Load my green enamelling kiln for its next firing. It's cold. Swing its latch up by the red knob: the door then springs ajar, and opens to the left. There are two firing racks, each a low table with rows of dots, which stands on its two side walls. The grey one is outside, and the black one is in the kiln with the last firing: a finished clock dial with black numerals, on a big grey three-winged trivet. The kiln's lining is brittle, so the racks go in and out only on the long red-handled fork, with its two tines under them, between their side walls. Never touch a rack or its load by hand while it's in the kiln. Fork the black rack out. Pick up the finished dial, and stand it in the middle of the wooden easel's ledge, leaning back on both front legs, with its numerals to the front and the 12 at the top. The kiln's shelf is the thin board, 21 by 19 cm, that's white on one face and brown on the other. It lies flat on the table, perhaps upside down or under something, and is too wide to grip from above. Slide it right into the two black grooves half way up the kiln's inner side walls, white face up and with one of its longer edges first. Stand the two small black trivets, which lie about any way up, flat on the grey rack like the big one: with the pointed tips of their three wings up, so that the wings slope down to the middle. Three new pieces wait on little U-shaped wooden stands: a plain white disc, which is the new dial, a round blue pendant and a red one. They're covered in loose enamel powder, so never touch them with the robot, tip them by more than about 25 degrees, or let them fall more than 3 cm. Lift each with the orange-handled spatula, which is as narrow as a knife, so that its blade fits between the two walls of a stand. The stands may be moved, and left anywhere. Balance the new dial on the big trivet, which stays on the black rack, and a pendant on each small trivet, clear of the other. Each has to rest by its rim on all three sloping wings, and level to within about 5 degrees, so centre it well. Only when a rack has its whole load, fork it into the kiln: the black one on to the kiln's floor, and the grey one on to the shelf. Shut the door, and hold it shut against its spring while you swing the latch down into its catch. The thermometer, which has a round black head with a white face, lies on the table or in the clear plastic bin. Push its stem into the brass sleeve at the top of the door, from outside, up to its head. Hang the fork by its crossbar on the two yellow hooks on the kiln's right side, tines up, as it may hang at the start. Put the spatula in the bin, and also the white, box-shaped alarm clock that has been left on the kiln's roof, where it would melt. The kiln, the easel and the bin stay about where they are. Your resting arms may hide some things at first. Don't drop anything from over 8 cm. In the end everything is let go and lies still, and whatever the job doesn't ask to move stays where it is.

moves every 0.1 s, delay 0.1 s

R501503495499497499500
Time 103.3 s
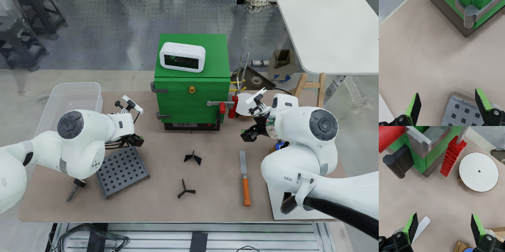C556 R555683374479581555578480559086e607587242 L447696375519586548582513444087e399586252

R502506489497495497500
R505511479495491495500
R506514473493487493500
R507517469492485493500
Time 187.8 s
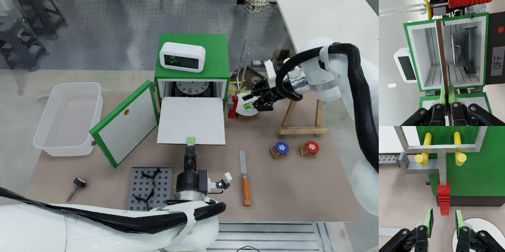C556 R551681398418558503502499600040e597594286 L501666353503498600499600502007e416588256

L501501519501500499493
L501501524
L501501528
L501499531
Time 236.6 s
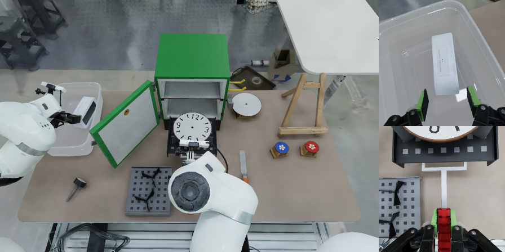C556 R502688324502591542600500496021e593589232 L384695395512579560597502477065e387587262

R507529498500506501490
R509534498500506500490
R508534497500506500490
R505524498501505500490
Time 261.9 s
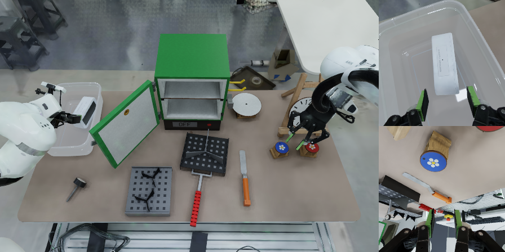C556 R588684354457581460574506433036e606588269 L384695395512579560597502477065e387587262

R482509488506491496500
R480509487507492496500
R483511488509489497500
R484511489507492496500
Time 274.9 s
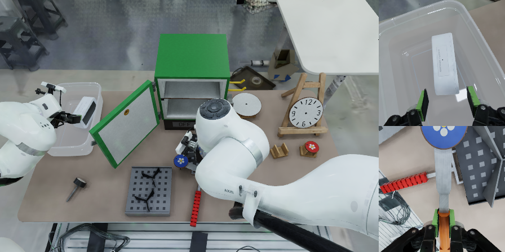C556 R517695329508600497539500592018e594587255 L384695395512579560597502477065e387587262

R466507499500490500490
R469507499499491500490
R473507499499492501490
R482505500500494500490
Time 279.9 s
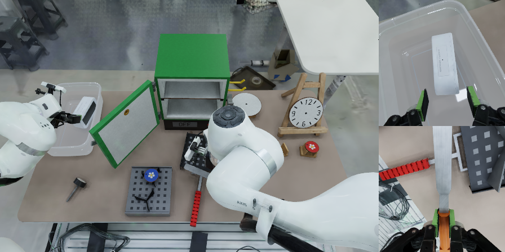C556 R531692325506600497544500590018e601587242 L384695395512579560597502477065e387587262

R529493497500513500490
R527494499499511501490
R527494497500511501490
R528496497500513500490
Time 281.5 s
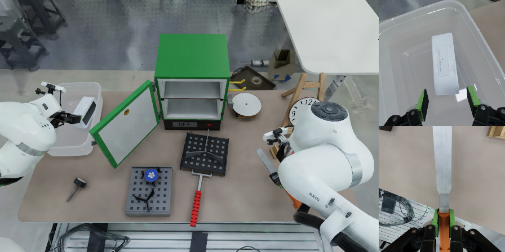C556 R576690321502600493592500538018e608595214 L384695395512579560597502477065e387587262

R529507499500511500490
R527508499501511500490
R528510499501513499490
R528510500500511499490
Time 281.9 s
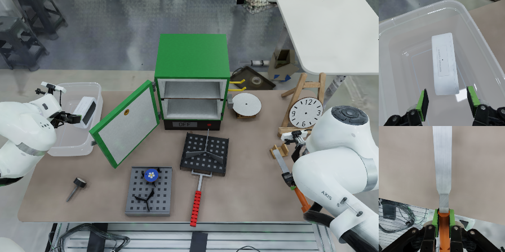C556 R588693320501600493598500520018e606597211 L384695395512579560597502477065e387587262

R527511500500510500490
R528512499500512500490
R529514499500511500490
R523512499501509499490
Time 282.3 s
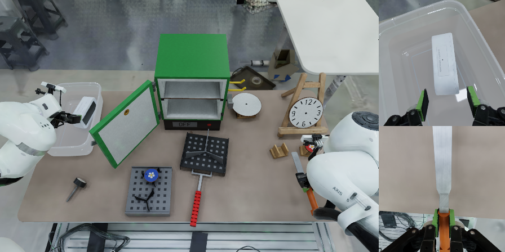C556 R600698319499600492600501503018e603597210 L384695395512579560597502477065e387587262

R517510500501508499490
R517510500500507499490
R515508500500505500490
R511506501500504500490
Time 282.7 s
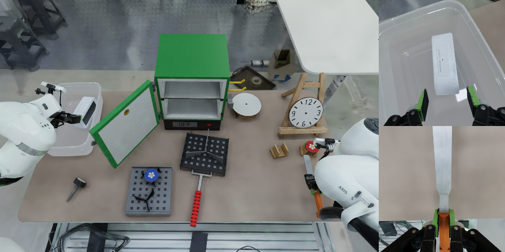C556 R605701319499600492600500494018e601597210 L384695395512579560597502477065e387587262

R507505500
R506504500500502499490
R507504501500503499490
R508504501500503500490
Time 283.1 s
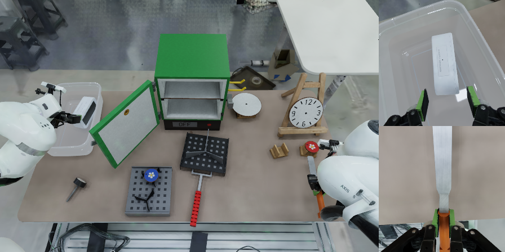C556 R608703319499600492599500489018e600597211 L384695395512579560597502477065e387587262

R508505500500502500490
R507504500500502500490
R505502500
R503501501
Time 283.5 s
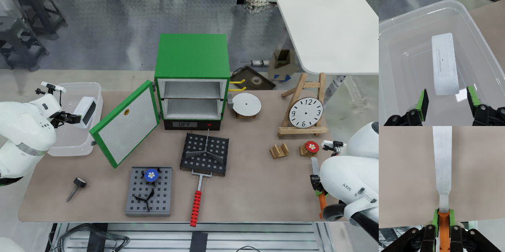C556 R611705319498600492599500485018e599596212 L384695395512579560597502477065e387587262

hold
hold
R500508502
R500515504
R501513510
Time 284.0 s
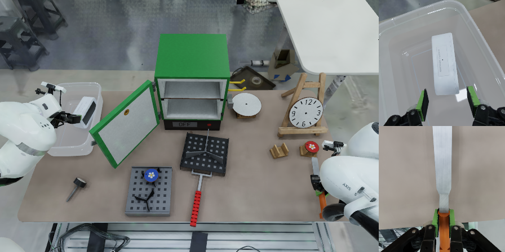C556 R611707319499600492599500486018e600595215 L384695395512579560597502477065e387587262

R501505517
R503498524
R504500527
R504500525
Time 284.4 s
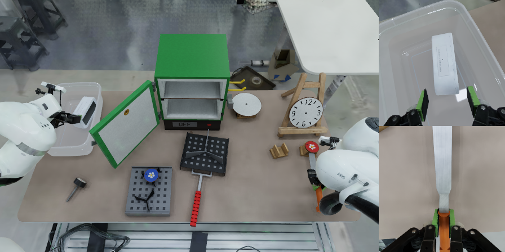C556 R612709328499600493599500486018e601591225 L384695395512579560597502477065e387587262

R504499521
R502496512
R502495505
R501494500
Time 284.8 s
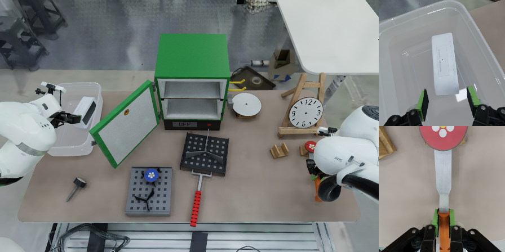C556 R613708334499600493599500486018e602588232 L384695395512579560597502477065e387587262

R501492499
R499486499501499499490
R497480498
R482482494500494499490
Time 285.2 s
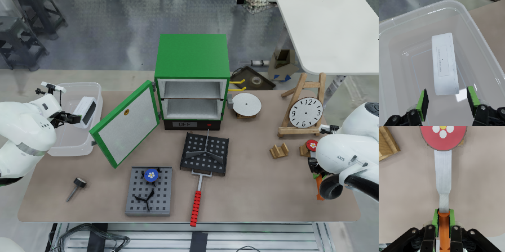C556 R612702334499600494599500487018e602589229 L384695395512579560597502477065e387587262

R470488492499489500490
R473495494499491500490
R476494494500492501490
R473493493500490501490
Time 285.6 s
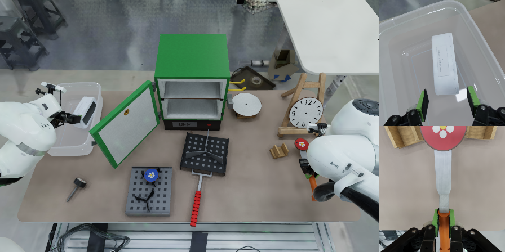C556 R602699331501600493600499501018e603591224 L384695395512579560597502477065e387587262

R464492492500488500490
R466494491500488500490
R467494492500488500490
R467494492500489500490
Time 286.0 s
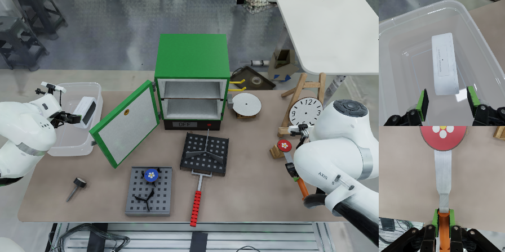C556 R588696328502600493598499520018e605592221 L384695395512579560597502477065e387587262

R466495492500489500490
R467496492500488501490
R467496492499488500490
R466497492499489500490
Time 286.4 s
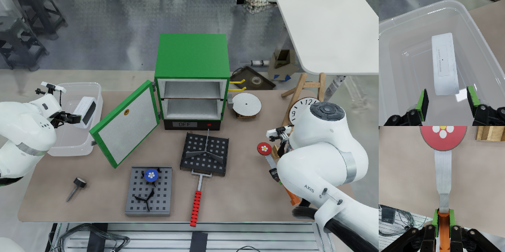C556 R574694325503600494593499537018e607592221 L384695395512579560597502477065e387587262

R465498493499488500490
R467498493500488501490
R467498493500488500490
R466499492500488500490
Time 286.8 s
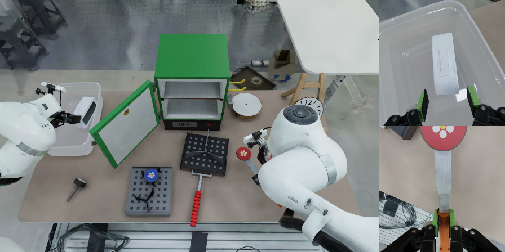C556 R561693323504600494586499551018e608591223 L384695395512579560597502477065e387587262

R465500493499489500490
R465500494500488501490
R466500494500488501490
R466501492500488500490
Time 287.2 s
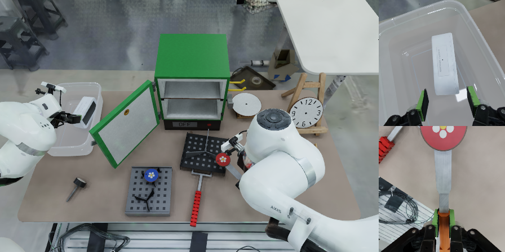C556 R545693319505600496573499568018e607589229 L384695395512579560597502477065e387587262

R466502492499488500490
R466502494499488500490
R467502494500489500490
R467502493500488500490
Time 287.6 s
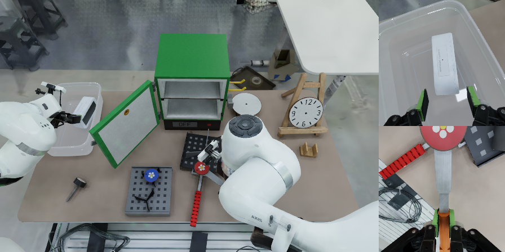C556 R531693316506600496560500580018e604588236 L384695395512579560597502477065e387587262

R466503493500487500490
R467504494500488500490
R467505494500489500490
R467505493500488500490
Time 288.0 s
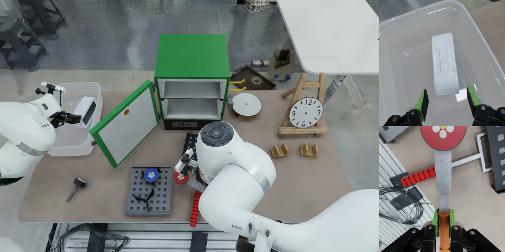C556 R517695313506600497544500590018e599587244 L384695395512579560597502477065e387587262

R466505493500488499490
R467506494500489499490
R470505495500490500490
R475505496500491500490
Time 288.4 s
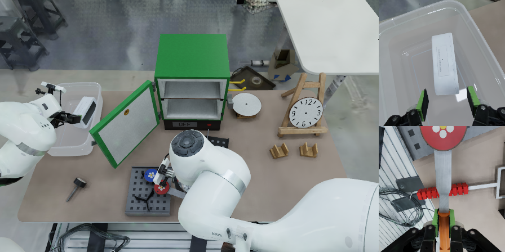C556 R504697310507600498528500596018e593587252 L384695395512579560597502477065e387587262

R484503497500494500490
R487504498500495500490
R489504498500495500490
R488504497500496500490
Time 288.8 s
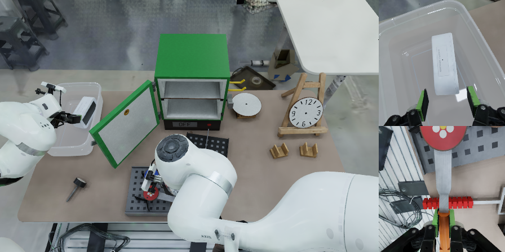C556 R498699309508600499520500598018e590587257 L384695395512579560597502477065e387587262

R490504498500497500490
R493502500
R497504499
R498506500
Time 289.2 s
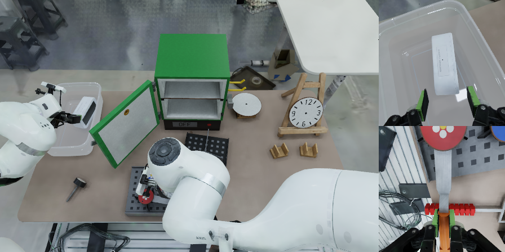C556 R495700309508600499517500598018e588588259 L384695395512579560597502477065e387587262

R499508500
R499508500
R499505500
hold
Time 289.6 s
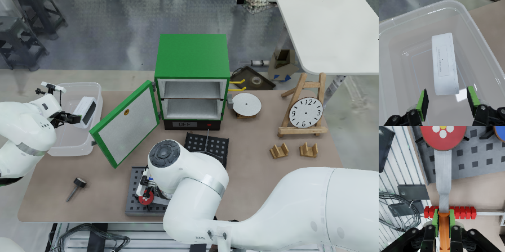C556 R495703309508600499517500598018e587588260 L384695395512579560597502477065e387587262

hold
hold
R498502499
R497504498501499501490
R498506498
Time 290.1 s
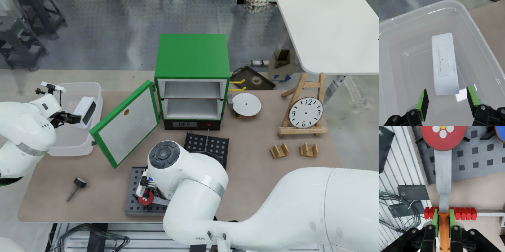C556 R494703308507600499517500599018e587588260 L384695395512579560597502477065e387587262

R500506499
R501504500
hold
hold
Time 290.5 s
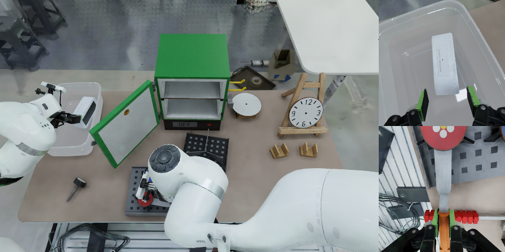C556 R494705308507600500516499599018e587588260 L384695395512579560597502477065e387587262

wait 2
R504500500
R509500499
R515499498
R518499496
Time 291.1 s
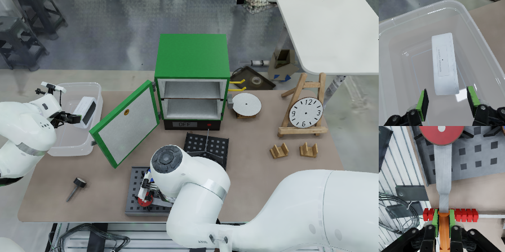C556 R497705308507600500517499599018e589588258 L384695395512579560597502477065e387587262

R524498495
R529498494
R528488496499501500490
R523480497499502500490
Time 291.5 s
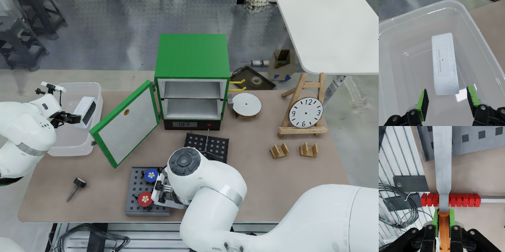C556 R507704306507600500517499599018e594587251 L384695395512579560597502477065e387587262

R524478502499507500490
R529483506499512501490
R524492506499510501490
R522492507499510501490
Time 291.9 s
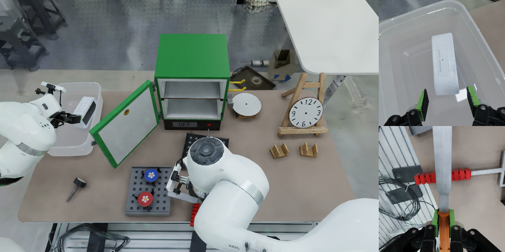C556 R519696309507600499530499595018e601587240 L384695395512579560597502477065e387587262

R525491509499512500490
R525491510500511500490
R524493511500511501490
R524495513500513501490
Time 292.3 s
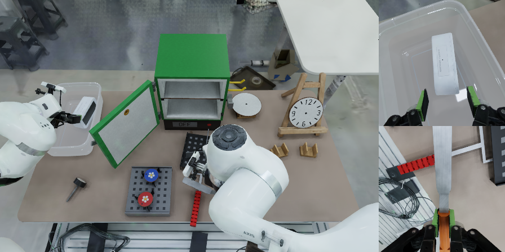C556 R528693313506600498546499589018e605588235 L384695395512579560597502477065e387587262

R523496514499511501490
R520496514499511500490
R521498516499513500490
R522498517499510500490
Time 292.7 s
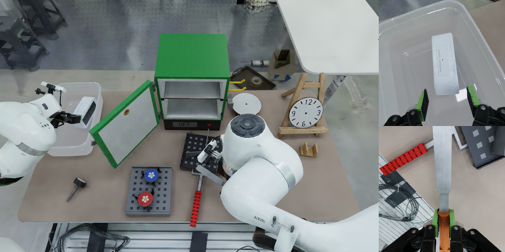C556 R538692320505600496563500578018e606588234 L384695395512579560597502477065e387587262

R522499517500510500490
R521501518500512500490
R521501519500511500490
R520503521500511500490
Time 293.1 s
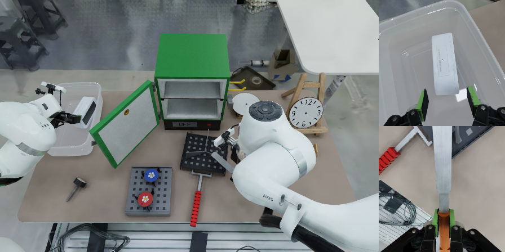C556 R548692328504600495575501567018e605588235 L384695395512579560597502477065e387587262

R518504522500512500490
R518504521500511500490
R518506523499511500490
R517507524500512499490
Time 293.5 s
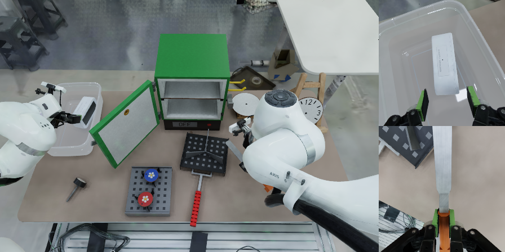C556 R555694336503600494585500552018e603587240 L384695395512579560597502477065e387587262

R518507524500511500490
R517508525500510500490
R515509525500511500490
R515511527499511499490
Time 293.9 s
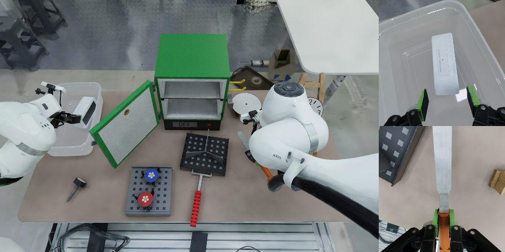C556 R563697347503600494593500537018e601586247 L384695395512579560597502477065e387587262

R513511524499510500490
R508508520500508500490
R507506516500506500490
R506506513500505499490
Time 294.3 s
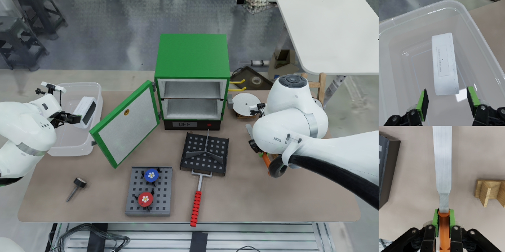C556 R567702355502600493597500525018e600586256 L384695395512579560597502477065e387587262

R504505511500504500490
R503503507
R503502505500502500490
R502502506500503500490
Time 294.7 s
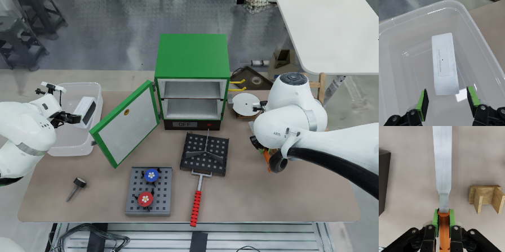C556 R569703359502600493598500520018e600587260 L384695395512579560597502477065e387587262

R502503507
R503503507499502500490
R503502506499502500490
R502501504
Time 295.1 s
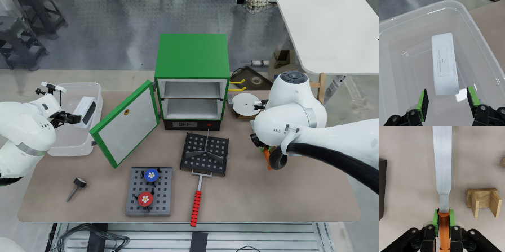C556 R570705361502600493599500517018e600587262 L384695395512579560597502477065e387587262

hold
hold
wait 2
R500507502500501500490
R499514503
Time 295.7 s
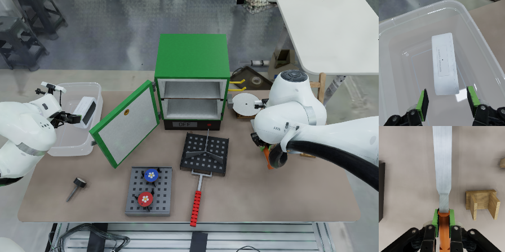C556 R570705362502600492599500516018e600587265 L384695395512579560597502477065e387587262

R498514511
R497507516
R496499523
R496499525
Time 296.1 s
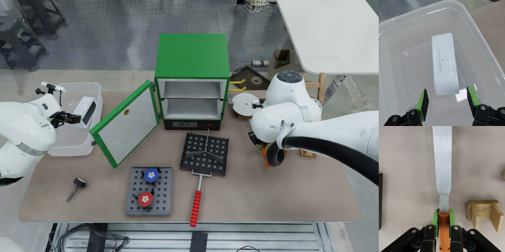C556 R569708368501600493599500516018e599589271 L384695395512579560597502477065e387587262

R496501527
R496501528
R496499527
R495499527
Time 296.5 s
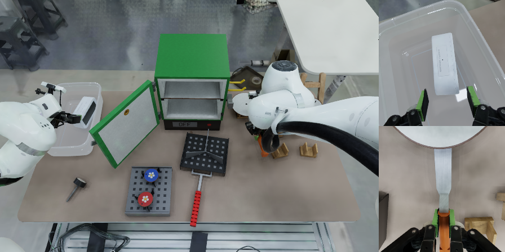C556 R568709379501600493599500516018e598592280 L384695395512579560597502477065e387587262

R495500526
R495501526
R497499518
R498497511
